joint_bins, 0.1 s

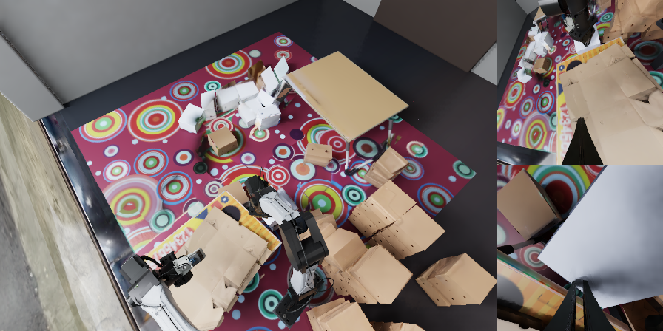R joints -21 104 64 -42 6 32, 313 -283 216, 9 -14 -99, -81 -59 1, 11. L joints 3 100 81 -64 49 110, 347 37 369, 12 -75 -65, -91 17 -37, 0. Camera 85 36 1260, 35 -37 -86, -72 -69 0

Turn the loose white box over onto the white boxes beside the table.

127 130 126 132 128 127 27 128 128 128 128 128 128 0
